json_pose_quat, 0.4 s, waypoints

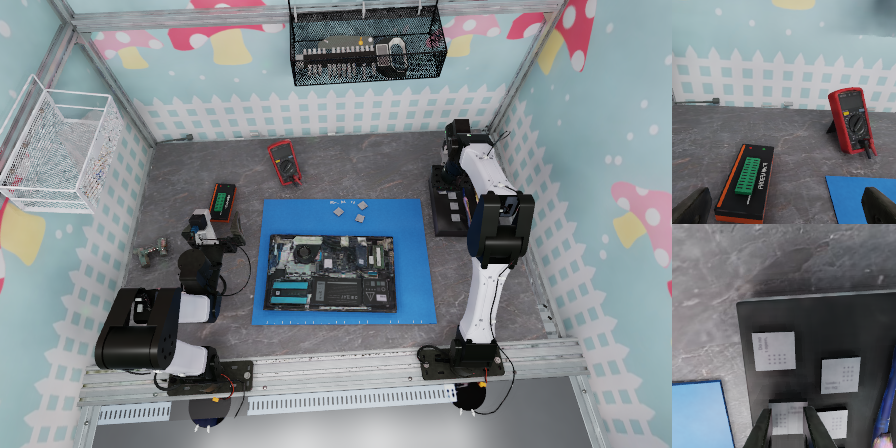R 473 -341 61, 17 -5 -98, -11 -99 3, 21. L 368 284 138, 100 -7 -5, -7 -99 8, 94. Camera -95 10 948, 47 -3 -88, -6 -100 0
{"right": {"position": [0.473, -0.341, 0.061], "rotation": [0.021, 0.995, -0.052, 0.084], "gripper": 0.021}, "left": {"position": [0.368, 0.284, 0.138], "rotation": [0.051, 0.726, 0.003, 0.686], "gripper": 0.094}}

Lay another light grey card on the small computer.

{"right": {"position": [0.477, -0.336, 0.061], "rotation": [0.011, 0.995, -0.039, 0.094], "gripper": 0.000}}
